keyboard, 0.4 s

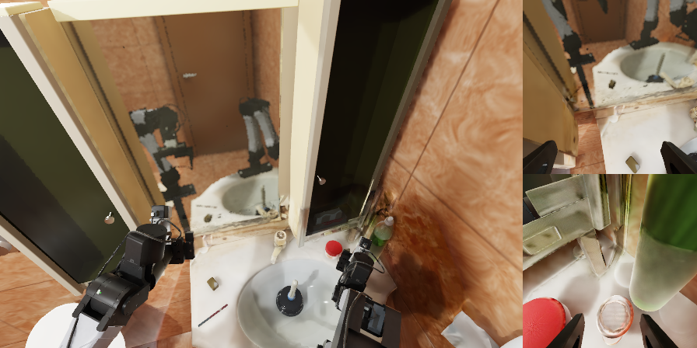R 332 817 400, 41 47 78, 88 2 -48, 50. L -246 578 342, -3 54 84, 100 1 3, 92. Camera 895, -1 71 71, 100 1 0

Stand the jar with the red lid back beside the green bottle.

R> a39 r20 s23 q2 l1 z16
